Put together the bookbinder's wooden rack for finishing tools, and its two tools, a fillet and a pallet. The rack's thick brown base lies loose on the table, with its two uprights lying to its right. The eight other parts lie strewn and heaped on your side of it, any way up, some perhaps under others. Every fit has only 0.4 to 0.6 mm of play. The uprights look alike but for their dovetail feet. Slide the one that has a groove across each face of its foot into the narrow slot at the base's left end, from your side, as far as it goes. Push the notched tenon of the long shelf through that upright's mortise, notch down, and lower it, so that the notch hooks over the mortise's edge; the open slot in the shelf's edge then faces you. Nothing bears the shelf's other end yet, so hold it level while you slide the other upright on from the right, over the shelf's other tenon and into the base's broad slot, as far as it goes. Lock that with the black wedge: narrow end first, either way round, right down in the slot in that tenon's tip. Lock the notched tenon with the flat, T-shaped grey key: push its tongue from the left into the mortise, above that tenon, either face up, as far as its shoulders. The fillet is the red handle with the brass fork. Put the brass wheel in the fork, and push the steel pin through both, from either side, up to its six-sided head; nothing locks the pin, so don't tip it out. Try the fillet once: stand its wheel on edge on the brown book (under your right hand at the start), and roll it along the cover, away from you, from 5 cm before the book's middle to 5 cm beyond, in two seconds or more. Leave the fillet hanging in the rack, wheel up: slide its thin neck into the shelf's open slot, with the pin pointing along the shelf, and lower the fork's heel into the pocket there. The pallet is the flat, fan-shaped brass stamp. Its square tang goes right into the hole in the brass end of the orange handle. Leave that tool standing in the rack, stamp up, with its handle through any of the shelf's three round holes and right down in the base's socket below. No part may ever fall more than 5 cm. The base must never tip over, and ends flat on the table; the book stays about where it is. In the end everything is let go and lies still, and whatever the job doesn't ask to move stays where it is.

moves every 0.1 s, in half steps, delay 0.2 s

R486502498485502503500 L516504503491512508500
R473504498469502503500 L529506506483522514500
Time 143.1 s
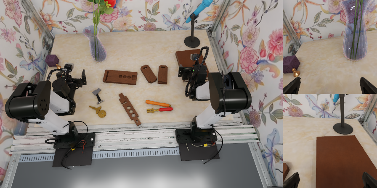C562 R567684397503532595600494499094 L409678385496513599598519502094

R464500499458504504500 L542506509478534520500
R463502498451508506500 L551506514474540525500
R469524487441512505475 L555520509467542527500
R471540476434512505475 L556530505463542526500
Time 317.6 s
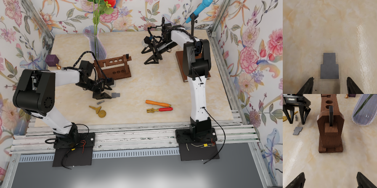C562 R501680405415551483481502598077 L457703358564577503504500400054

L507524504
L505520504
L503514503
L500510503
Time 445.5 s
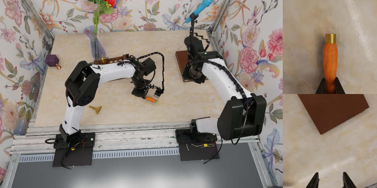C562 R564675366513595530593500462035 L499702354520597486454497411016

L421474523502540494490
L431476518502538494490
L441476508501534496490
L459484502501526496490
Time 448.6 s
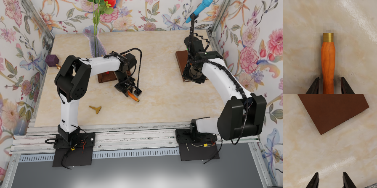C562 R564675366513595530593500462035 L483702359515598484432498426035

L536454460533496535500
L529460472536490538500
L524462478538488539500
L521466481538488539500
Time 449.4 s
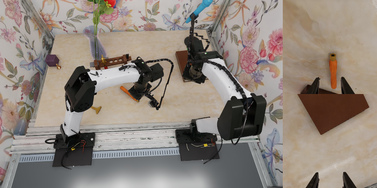C562 R564675366513595530593500462035 L496692348486598514429500429035

L491518505513492516500
L495520503510494513500
L499522502508494512500
L500524497508496512500
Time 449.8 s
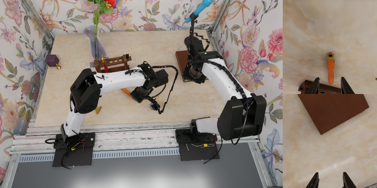C562 R564675366513595530593500462035 L495694348478596519432499427035

L503522497508496509500
L501516498506498508500
L500512500506498505500
L500510500505498504500
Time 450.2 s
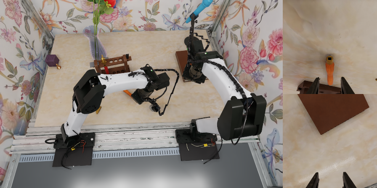C562 R564675366513595530593500462035 L495696347475595521432499427035

L501510498
L501510498
L501510498
L501510498
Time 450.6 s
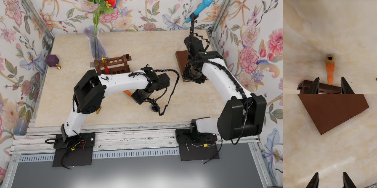C562 R564675366513595530593500462035 L495696348475594522432499426035

L500510500
L500504500
hold
hold
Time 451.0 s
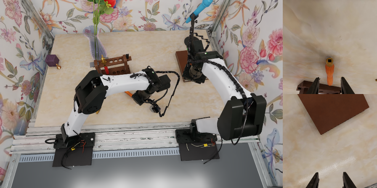C562 R564675366513595530593500462035 L495697347473594523433499426035

hold
L499516502
L499528502
L499532502
L501530506
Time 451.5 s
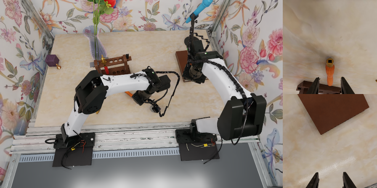C562 R564675366513595530593500462035 L494699347473594523433499426035

L502524507501498498500
L502522507
L502516504
L499516504
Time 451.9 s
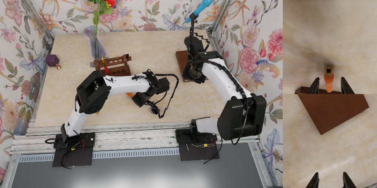C562 R564675366513595530593500462035 L494703347473593523433499426035

L499516504
L498518506
L498516506
L499510504
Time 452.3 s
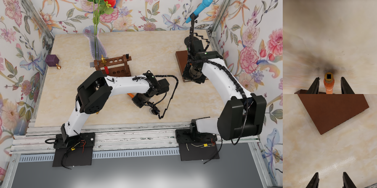C562 R564675366513595530593500462035 L494706348473594523433499426035

L499506504
L499502504
L497502503
L497502503
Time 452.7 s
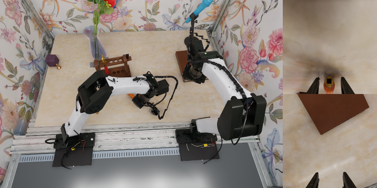C562 R564675366513595530593500462035 L494706348473594523433500426035

L497502503
L497502503
L497502503
L497500503
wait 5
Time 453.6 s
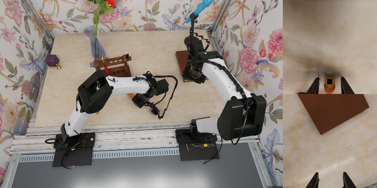C562 R564675366513595530593500462035 L494707348473594523434499425035

L500500500500502500465
L500500500500502500465
L500500500500500500485
L500498500500500500487
L500498500500500500487
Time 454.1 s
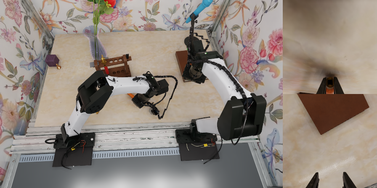C562 R564675366513595530593500462035 L494707348473594523433499426013

L500498500500500500487
L500468500
L500438503500498497490
L500428503
L498408512505490488490
L493392515508484481490
L490390515509480476490
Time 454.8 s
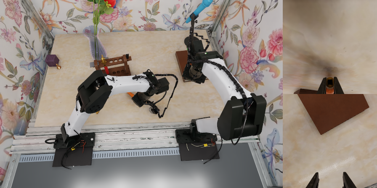C562 R564675366513595530593500462035 L494703349472593522434498425013

R473506504509490502500 L492382522514474467490
R447510508520478504500 L491384524515470463490
R450512507519480505500 L493410518513474469490
R443510509523476506500 L492412519513472466490
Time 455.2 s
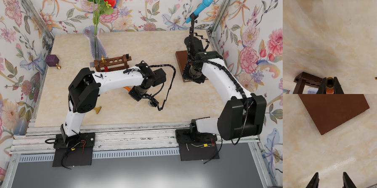C562 R560676366510593534595501468035 L491688354481595526444512418013

R432508519530474507500 L489412519512468463490
R415514518535466508500 L487406525515464458490
R410512521536464510500 L486398530517460454490
R412506528541466511500 L487398531518460453490
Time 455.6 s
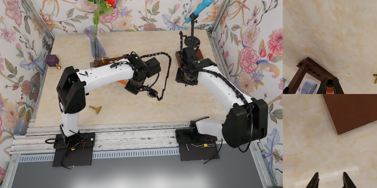C562 R550679366503590544598506481035 L488679357489595529456522413013

R411504532542466512500 L493404530520460451490
R408502532544464510500 L493408530520460451490
R406498534545462512500 L493408533520460449490
R405496535547462513500 L495408535520460449490
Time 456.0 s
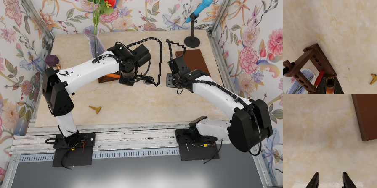C562 R535683368488580558599513504035 L484665363500593537481536409013

R405496533545462512500 L495410537521460447490
R403496531545462512500 L496412536522460448490
R401492532547460513500 L495412537524460447490
R399490530548460514500 L496412539525460445490
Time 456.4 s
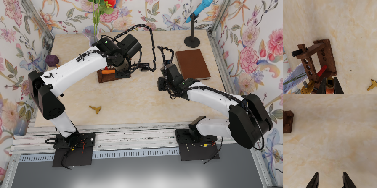C562 R523686370474571566596514522035 L481657367508589544503544410013

R398486529550458515500 L495412540525460445490
R407478524544462516500 L499420536524466450490
R419470519540466515500 L503428531522472455490
R429466516536470517500 L504434527521476460490
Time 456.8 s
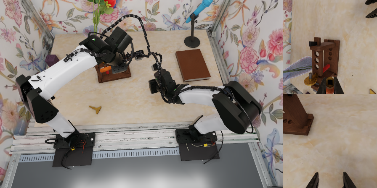C562 R511690373461559570591511541035 L478650372514583553528548417013

R434474510533472514500 L505436525519478461490
R439484504529472512500 L505436525521478463490
R440486500528472510500 L502434525521478463490
R440484500528472510500 L499432526522478464490
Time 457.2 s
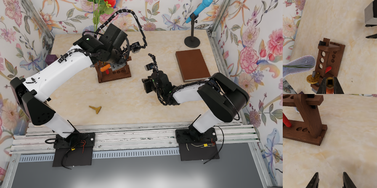C562 R501689376450547573585509553035 L477646376518579559543547423013

R440482500527472512500 L497432529522476464490
R426484501532466511500 L493426533526472459490
R410482505538460514500 L489420538528466453490
R424472504533466514500 L485418542531460448490
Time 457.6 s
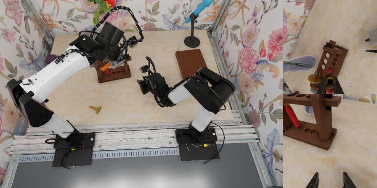C562 R495692377443542571579505560035 L475644378519575563554546429013

R446458499527474515500 L484412547533458444490
R470450496521484515500 L484414547535458443490
R478460495517488511500 L483414548536458444490
R481470495512490507500 L483416546536456444490
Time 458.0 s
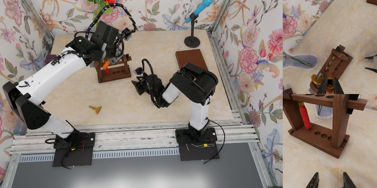C562 R488692378435534568572502569035 L472640384518567572573540444013

R485478493509490505500 L482414547537456443490
R487484494507492504500 L480414546537456443490
R493488496505494504500 L476416545539456441490
R497494497 L474418544539456441490
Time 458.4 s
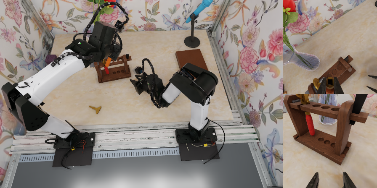C562 R486689378432530567570501571035 L469638390513558581588530464013

L475424542539456441490
L480438533535464451490
R503506500 L487452525531474460490
R503506500 L490464518526482469490
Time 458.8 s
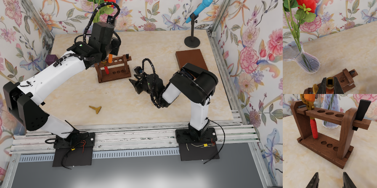C562 R485688377430527566568501573035 L466636396506547588598515486013

R503506500 L494458513525488474490
R503506500 L497454510523490475490
R503506500 L497452510524492478490
R503506500 L498454509522492480490
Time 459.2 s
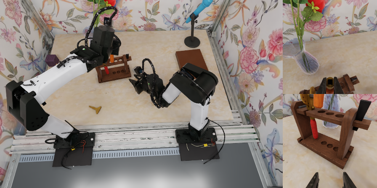C562 R485688377430527566568501573035 L465639397504545589599511491013

R503506500 L496458507521492481490
R503506500 L496458507519492480490
R503506500 L496458507519492480490
R503506500 L496454507518494481490
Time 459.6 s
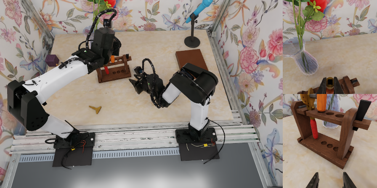C562 R485688377430527566568501573035 L464641397503543590599509493013

R503506500 L499452507520494483490
R501504498 L499450507518496484490
R501504498 L499450504518496484490
L500452503517496486490
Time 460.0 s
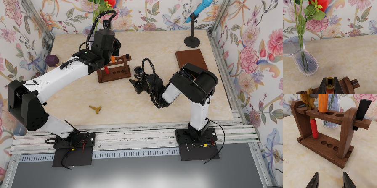C562 R485688377430527566568501573035 L464641398502542591600507494013

L499452504517496486490
L500454503516498487490
L500462500512498489490
L500474500508500494490
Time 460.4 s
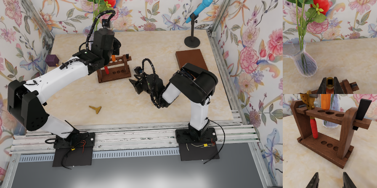C562 R485688377430527566568501573035 L464638399503538592600504496013

L500488500
hold
hold
hold
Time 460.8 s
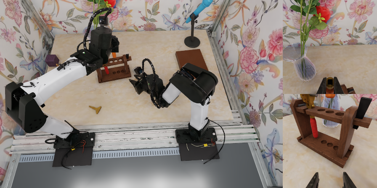C562 R486688377430528566568501573035 L464635399503534594600500496013

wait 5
L501512498499500502509
L501518498
L501524498497502500500
L501522498
L503518500
